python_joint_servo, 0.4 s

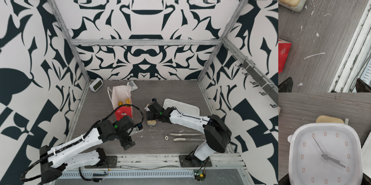R joints 47 93 60 -26 19 31, 305 -53 90, 56 13 -82, 20 -98 -2, 90. L joints -59 56 54 -64 3 8, 105 112 159, 15 -38 -91, -93 -38 1, 91. Camera -131 69 882, 63 -1 -78, -1 -100 1
right.servo_j([0.827, 1.626, 1.047, -0.456, 0.327, 0.542])
right.gripper.move(0.090)
left.servo_j([-1.031, 0.978, 0.936, -1.109, 0.060, 0.140])
left.gripper.move(0.091)

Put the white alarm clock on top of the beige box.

right.servo_j([0.842, 1.668, 1.041, -0.442, 0.343, 0.545])
right.gripper.move(0.049)
left.gripper.move(0.092)
